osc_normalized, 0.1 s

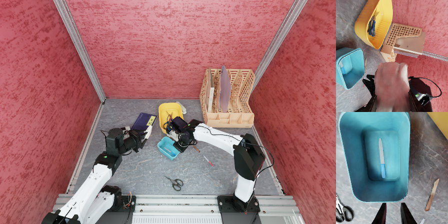R 269 -22 92, 11 14 -98, 77 -64 0, 19. L 279 159 216, 67 -67 -32, 36 -8 93, 37. Camera -125 58 885, 64 -1 -77, 0 -100 2

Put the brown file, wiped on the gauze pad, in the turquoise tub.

[0.015, -0.083, -0.037, 0.006, -0.004, -0.035, 0.60, 0.000, 0.000, 0.000, 0.000, 0.000, 0.000, 1.00]
